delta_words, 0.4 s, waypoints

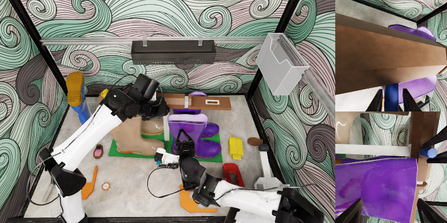R 47 652 406, -12 5 99, -3 -100 4, 80. L -21 576 484, 48 73 48, 85 -52 -7, 30. Camera 888, -1 77 64, 100 1 0

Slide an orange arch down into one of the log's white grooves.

R right 8 up 8 near 2 tipaway 0 open 1 L left 30 up 42 near 30 tipaway 0 open 1
